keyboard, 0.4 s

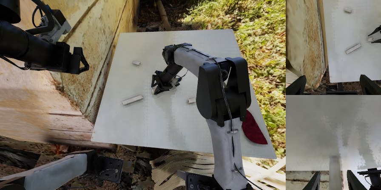R 20 534 334, -54 83 -16, 28 -1 -96, 47. L -237 249 254, 6 89 46, 99 2 -16, 92. Camera 568, -7 87 49, 100 8 0

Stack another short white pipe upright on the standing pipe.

R> d8 r18 w2
